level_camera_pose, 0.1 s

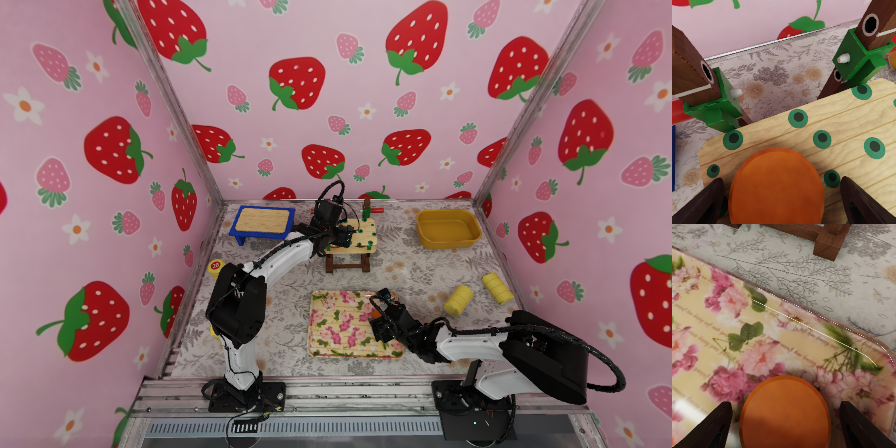R 143 867 335, -32 70 64, 89 0 45, 80. L -3 721 571, 24 70 67, 94 0 -33, 87. Camera 893, 0 77 64, 100 0 0
R536717334468570564589500545080 L499680393524570567594500467087

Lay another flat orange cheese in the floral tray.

R536716334468570564589500545080 L499680393524570567594500467082
